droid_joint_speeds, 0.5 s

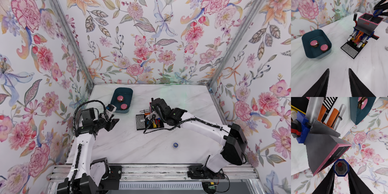R joints 52 93 74 -25 34 -99, 344 -17 220, 81 12 -58, 36 67 65, 29. L joints 14 55 40 -33 41 37, 271 256 186, 64 -52 -57, -63 -78 0, 47. Camera -124 71 882, 63 -1 -77, 0 -100 1

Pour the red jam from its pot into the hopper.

[0.08, -0.01, -0.17, 0.32, 0.24, -0.26, 1.00, 0.00, 0.00, 0.00, 0.00, 0.00, 0.00, 0.50]
